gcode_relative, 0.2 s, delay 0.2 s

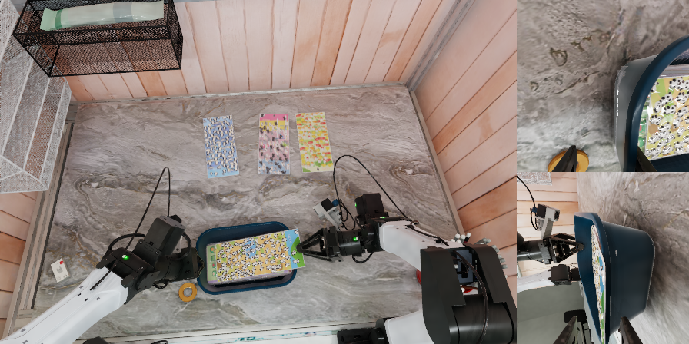R 217 -144 80, 0 95 -32, -2 -32 -95, 33. L 202 128 55, 14 -33 -93, 5 -94 34, 42. Camera 55 -32 861, 43 -2 -90, -7 -100 -1

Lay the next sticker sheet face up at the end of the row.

T1 G91 G1 X-0.1 Y-0.3 Z0.0 A0.0 B0.1 C-0.4 S0.0
T2 G91 G1 X0.0 Y0.0 Z0.0 A0.0 B0.0 C0.0 S42.5
